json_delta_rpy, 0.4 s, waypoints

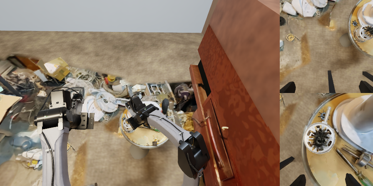R 366 30 144, 35 22 -91, 60 -80 3, 58. L 272 273 311, 46 -2 -89, 0 -100 2, 92. Camera -62 26 893, 66 -3 -75, -2 -100 2

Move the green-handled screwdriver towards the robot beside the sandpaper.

{"right": {"position": {"x": -20.4, "y": -88.9, "z": -14.4}, "rotation": {"roll": -0.8, "pitch": -2.6, "yaw": 25.1}, "grip": 0.64}, "left": {"position": {"x": -0.1, "y": -0.1, "z": 0.1}}}
